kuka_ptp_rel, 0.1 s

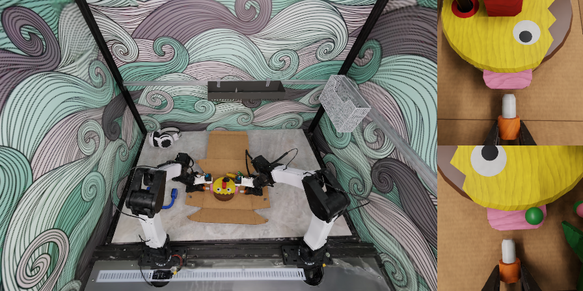R joints 27 105 60 -31 -23 -54, 290 -82 22, 2 44 -90, 100 -9 -2, 19. L joints -9 106 60 -38 35 80, 307 151 27, -2 -58 -81, -100 4 0, 18. Camera -128 62 890, 65 0 -76, -1 -100 -1

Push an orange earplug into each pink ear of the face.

R: PTP_REL {A1 0.10, A2 -0.08, A3 -0.12, A4 0.12, A5 0.08, A6 0.18}
R: GRIP(0.0)
L: PTP_REL {A1 -0.12, A2 0.04, A3 -0.02, A4 0.05, A5 -0.04, A6 -0.19}
L: GRIP(0.0)
